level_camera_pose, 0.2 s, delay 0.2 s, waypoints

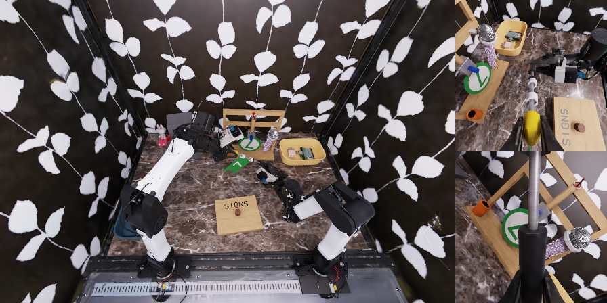R 198 721 517, -35 0 94, 60 -77 22, 22. L 34 586 486, 76 61 19, 24 1 -97, 19. Camera 873, 1 77 64, 100 -1 0
R549680379465500594560423522022 L509647371576561519524501403019

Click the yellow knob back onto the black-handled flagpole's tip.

R549680379464500593560423523010 L511649372577562518523500403007
